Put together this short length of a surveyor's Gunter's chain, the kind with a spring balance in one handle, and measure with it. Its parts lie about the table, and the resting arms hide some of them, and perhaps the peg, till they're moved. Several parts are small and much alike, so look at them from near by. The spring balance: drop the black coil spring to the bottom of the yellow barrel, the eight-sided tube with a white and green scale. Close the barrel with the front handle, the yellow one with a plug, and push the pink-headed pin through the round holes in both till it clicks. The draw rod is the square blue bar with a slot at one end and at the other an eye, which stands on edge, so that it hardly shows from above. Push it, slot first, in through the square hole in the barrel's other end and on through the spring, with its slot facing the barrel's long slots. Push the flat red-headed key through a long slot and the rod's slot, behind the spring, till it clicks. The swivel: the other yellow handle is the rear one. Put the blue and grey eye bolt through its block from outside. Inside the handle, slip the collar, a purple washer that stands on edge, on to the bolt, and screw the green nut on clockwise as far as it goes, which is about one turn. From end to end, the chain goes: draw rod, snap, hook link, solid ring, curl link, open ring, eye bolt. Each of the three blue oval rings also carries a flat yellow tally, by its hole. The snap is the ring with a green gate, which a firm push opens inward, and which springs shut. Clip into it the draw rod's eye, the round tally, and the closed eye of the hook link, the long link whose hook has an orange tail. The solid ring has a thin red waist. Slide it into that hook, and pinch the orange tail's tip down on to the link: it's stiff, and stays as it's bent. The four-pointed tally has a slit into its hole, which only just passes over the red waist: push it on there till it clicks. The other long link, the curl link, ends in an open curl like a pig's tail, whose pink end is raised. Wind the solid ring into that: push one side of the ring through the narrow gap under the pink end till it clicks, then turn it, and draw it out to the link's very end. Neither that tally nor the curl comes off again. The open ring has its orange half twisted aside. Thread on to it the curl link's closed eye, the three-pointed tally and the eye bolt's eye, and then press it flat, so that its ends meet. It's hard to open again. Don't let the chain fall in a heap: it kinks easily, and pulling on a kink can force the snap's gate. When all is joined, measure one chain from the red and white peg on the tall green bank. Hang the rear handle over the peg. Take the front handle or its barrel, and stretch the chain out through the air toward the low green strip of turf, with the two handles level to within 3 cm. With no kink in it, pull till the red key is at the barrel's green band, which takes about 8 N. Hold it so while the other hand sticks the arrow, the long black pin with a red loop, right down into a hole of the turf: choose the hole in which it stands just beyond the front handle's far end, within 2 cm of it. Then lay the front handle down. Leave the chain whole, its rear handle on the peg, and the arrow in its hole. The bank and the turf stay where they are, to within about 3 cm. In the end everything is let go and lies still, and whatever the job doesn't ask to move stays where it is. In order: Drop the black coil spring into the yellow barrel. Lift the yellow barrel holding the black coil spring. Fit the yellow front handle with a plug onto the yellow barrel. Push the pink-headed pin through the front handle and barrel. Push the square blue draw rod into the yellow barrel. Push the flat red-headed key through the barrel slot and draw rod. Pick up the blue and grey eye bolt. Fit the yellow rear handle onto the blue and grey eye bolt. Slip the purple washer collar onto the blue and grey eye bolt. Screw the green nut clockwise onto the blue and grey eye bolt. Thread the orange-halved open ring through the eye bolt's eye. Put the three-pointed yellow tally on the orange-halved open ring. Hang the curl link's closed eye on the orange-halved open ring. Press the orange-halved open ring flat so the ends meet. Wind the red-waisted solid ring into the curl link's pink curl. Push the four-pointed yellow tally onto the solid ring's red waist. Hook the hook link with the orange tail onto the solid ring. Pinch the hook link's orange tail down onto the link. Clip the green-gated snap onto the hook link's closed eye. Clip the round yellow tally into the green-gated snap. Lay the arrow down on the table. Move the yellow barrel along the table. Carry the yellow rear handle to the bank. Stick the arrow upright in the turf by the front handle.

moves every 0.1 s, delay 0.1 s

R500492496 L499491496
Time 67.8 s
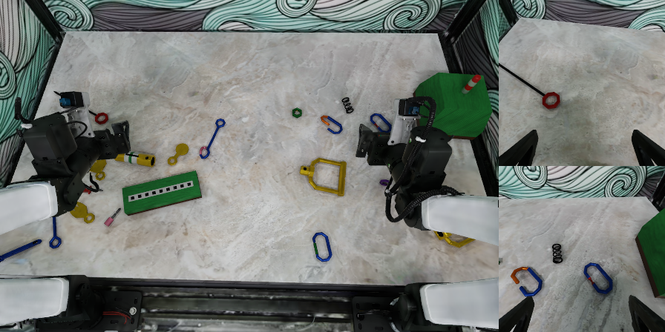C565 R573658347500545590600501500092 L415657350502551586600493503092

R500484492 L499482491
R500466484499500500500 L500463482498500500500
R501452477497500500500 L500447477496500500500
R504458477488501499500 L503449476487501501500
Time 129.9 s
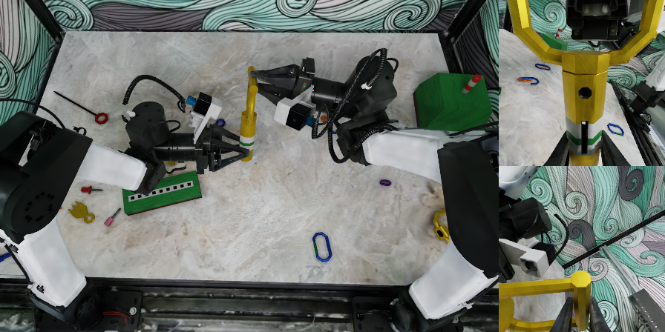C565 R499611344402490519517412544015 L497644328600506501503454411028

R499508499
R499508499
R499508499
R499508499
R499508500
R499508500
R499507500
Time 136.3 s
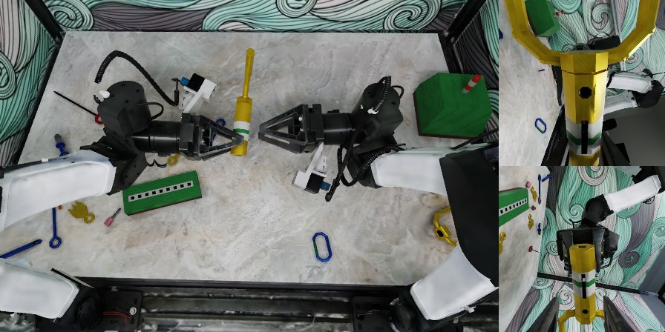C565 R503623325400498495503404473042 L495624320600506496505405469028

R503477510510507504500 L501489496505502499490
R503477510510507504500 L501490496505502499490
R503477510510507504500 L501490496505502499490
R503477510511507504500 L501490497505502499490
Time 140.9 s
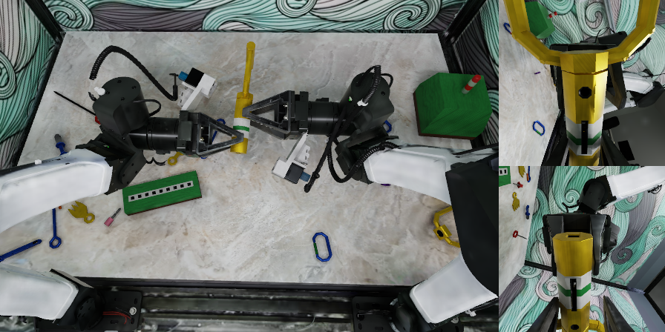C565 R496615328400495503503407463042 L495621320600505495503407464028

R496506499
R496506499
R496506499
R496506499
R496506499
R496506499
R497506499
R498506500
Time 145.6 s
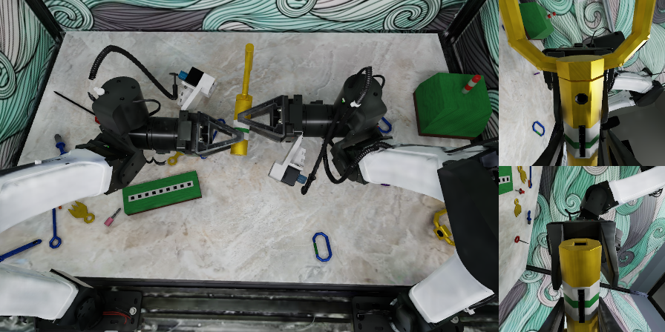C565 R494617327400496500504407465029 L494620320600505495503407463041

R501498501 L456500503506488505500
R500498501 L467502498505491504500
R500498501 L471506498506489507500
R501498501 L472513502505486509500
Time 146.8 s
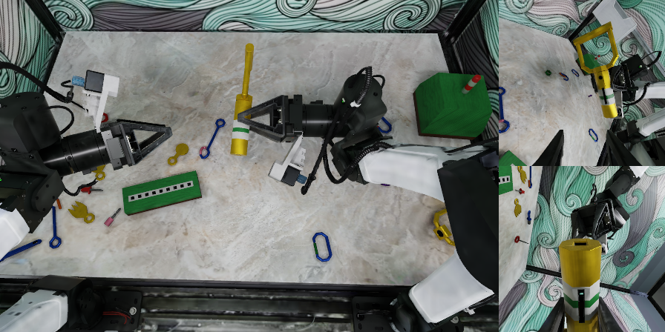C565 R494617327400496500504407465029 L460618322585526546550433446041

R501498501 L457541486499487526500
R501498501 L456543483498489527500
R500498501 L469537485496493520500
R501498501 L471539482494495520500
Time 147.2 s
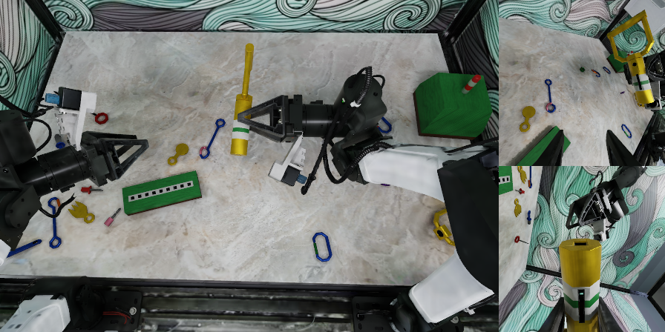C565 R494617327400496500504407465028 L447625320569541559572450451041

R501498501 L470540480494496520500
R500498501 L472536482494496518500
R500498501 L472537479493497519500
R500498501 L473539476492499520500
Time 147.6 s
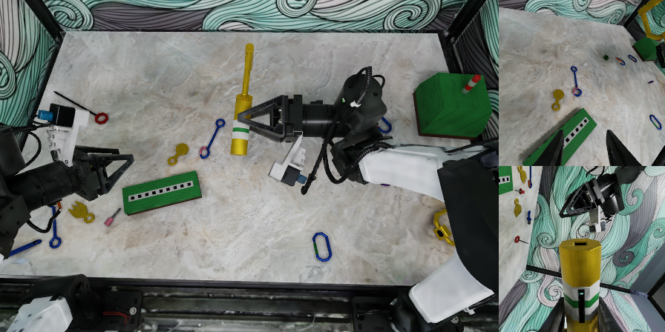C565 R494617327400496500504407465028 L438633316556555562583466455041

R501498501 L474538477492499518500
R501498501 L474540474491500518500
R500498501 L475541471490501518500
R500498501 L476540472490501517500
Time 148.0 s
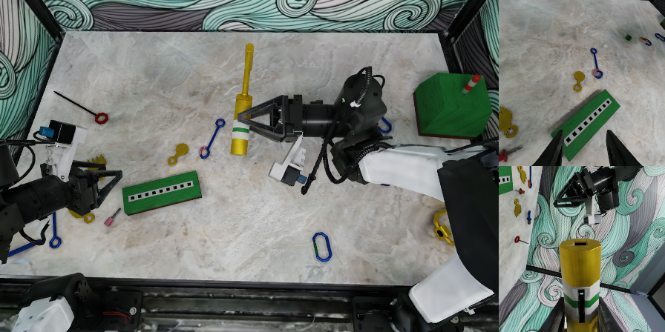C565 R494617327400496500504407465028 L430641312545564562588479458041

R500498501 L478541469489503517500
R501498501 L479540469488504516500
R500498501 L481539469487505515500
R500498501 L488530475489505510500
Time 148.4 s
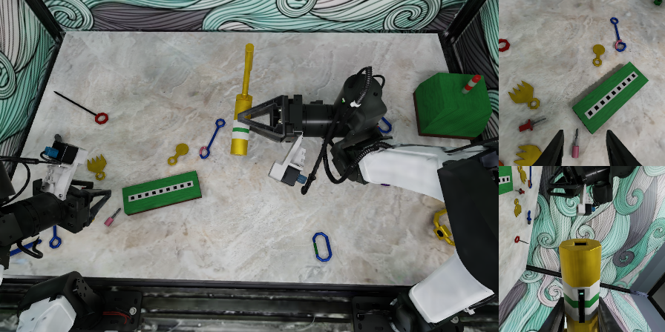C565 R494617327400496500504407465028 L422649306532574559591494459041

R501498501 L492527476489505508500
R501498501 L493525477490504506500
R500498501 L494525477489504505500
R500498501 L496523478490503503500
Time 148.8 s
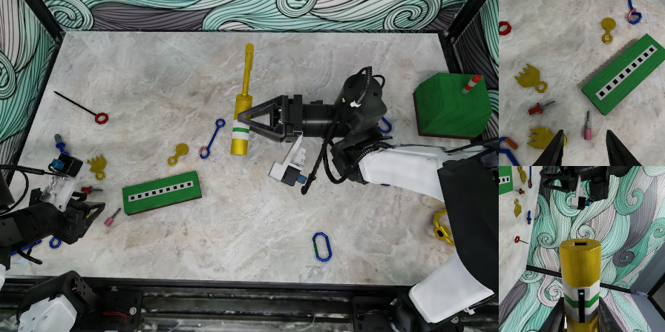C565 R494617327400496500504407465028 L418654302526580554590501456041

R500498501 L498520481490503502500
R501498501 L499519482491503501500
R500498501 L500518483491502500500
R500498501 L501517483491502500500
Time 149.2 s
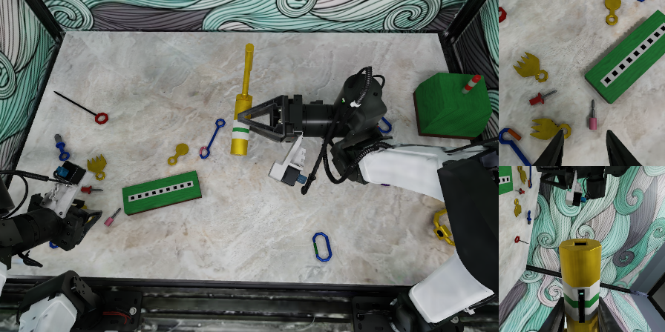C565 R494617327400496500504406465028 L416658300522583551588505453041

R500498501 L501516483492501499500
R500498501 L502515484492501499500
R501498501 L503514485492500498500
R501498501 L505511486493501497500
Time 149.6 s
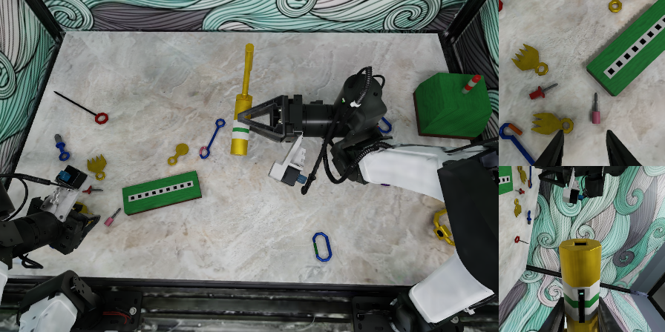C565 R494617327400496500504406465028 L415659299520585549588507452041

L506510487493500496500
L506510488494500496500
R500498501 L506509488494500495500
L506509488494500495500
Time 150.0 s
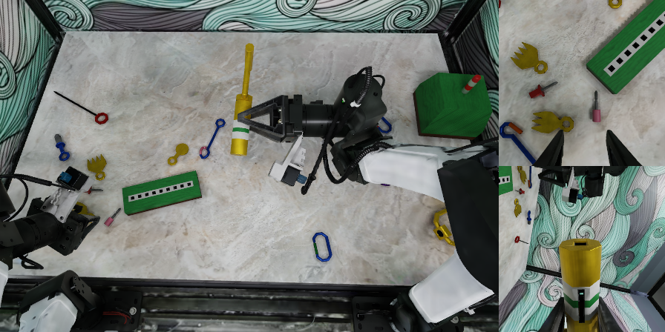C565 R494617327400496500504406465028 L414660298520585549587507451041

L506509489494499495500
L508509489494500495500
L508509489494500495500
L508509489494499495500
L507509489494499495500
L507508489494499495500
L507508489494499495500
L507508489494499495500
L507508489494499495500
L507508489494499495500
L508508489494499495500
L507508490494499495500
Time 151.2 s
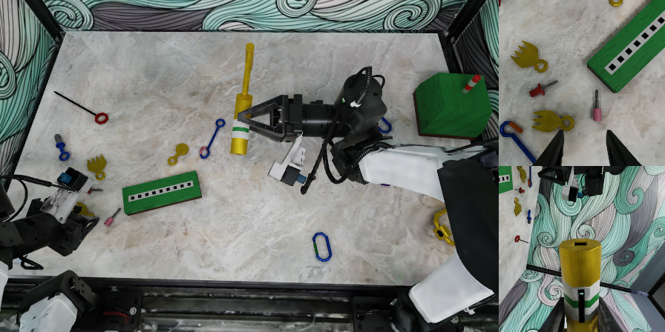C565 R494617327400496501503406465028 L414660298520585548587507452041

L507507491495500495500
L505506492495499496500
L506506492496500496500
L506506493496500496500
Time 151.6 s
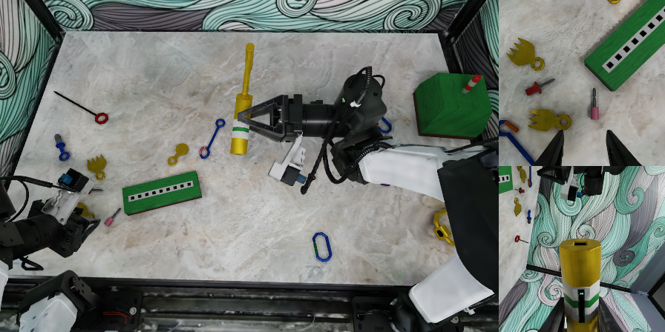C565 R494617327400496501503406465028 L415661297521586547587505451041

L506506493496500496500
L506506493496500496500
L506506493496500496500
L505505493496499496500
L505505493496499496500
L505505494496500496500
L504504495497500497500
L504504495497500497500
L504503496498500497500
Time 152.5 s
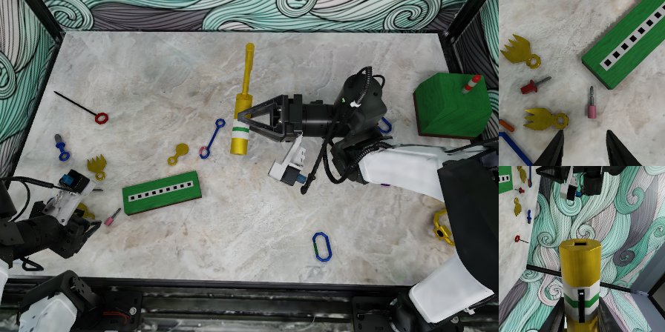C565 R494617327400496501503406465028 L415661297521586545587504451041

L504503496498500497500
L504503496498500498500
L504503496498499498500
L504503496498499498500
L503502496498499498500
L502502496
L502502496
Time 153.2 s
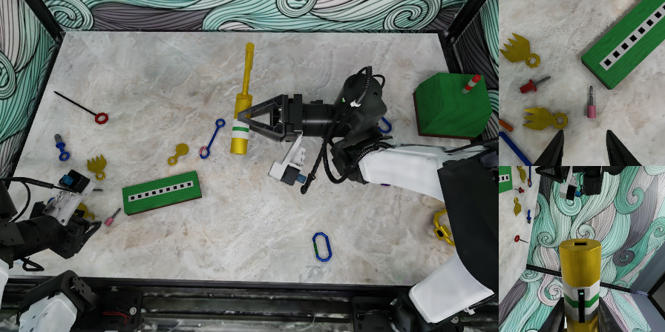C565 R494617327400496501503407465028 L415661297522586545588503452041

L503502496
L503502496
L503502496
L503502496
L507512497499501498483
L509519498499501497483
L510523500499502498490
L506514503
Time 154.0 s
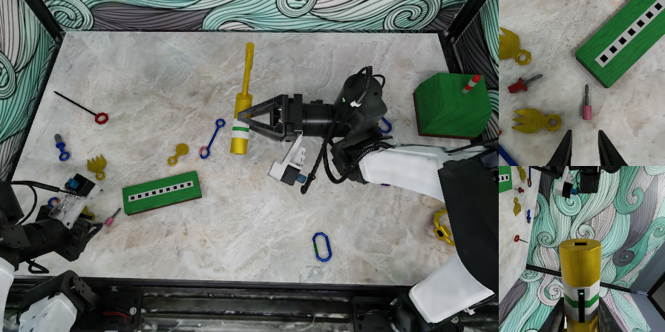C565 R494617327400496501504407465028 L417666295524587543587501450025

L502511506
L500511506
L501512505
L501511504
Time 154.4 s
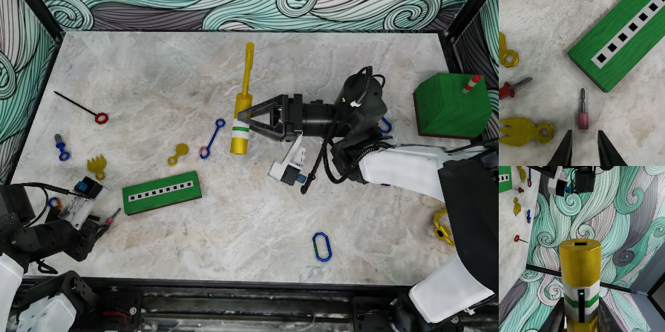C565 R494617327400496501504407465028 L418670296524587543586501449024

L501509505
L501509505
L501510504
L500508503
